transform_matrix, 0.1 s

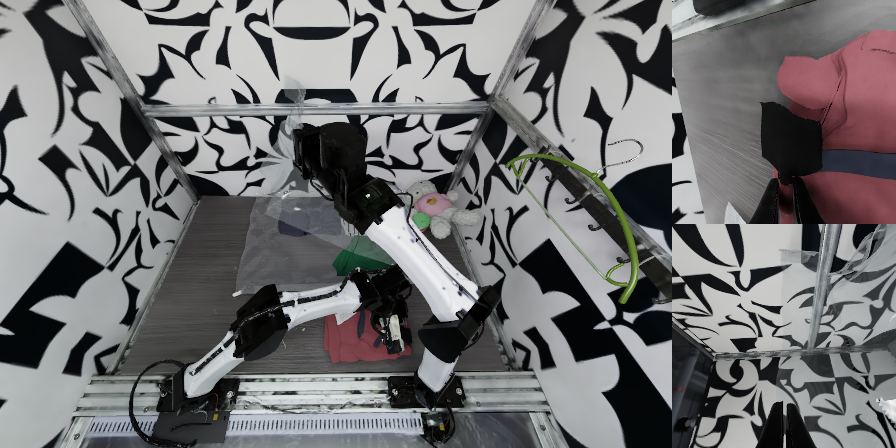R 432 18 510, 86 51 1, -3 7 -100, 1. L 174 -260 44, -14 -56 -81, -2 82 -57, 9. Camera -54 -57 801, 63 -1 -78, -1 -100 0
right matrix: 0.507 -0.026 0.862 0.432 -0.859 0.073 0.507 0.018 -0.076 -0.997 0.015 0.510; gripper: 0.001
left matrix: -0.989 -0.019 -0.145 0.174 0.066 0.823 -0.564 -0.260 0.130 -0.567 -0.813 0.044; gripper: 0.009

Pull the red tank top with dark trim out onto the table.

right gripper: 0.000
left matrix: -0.990 -0.021 -0.143 0.174 0.064 0.824 -0.563 -0.260 0.129 -0.566 -0.814 0.044; gripper: 0.000
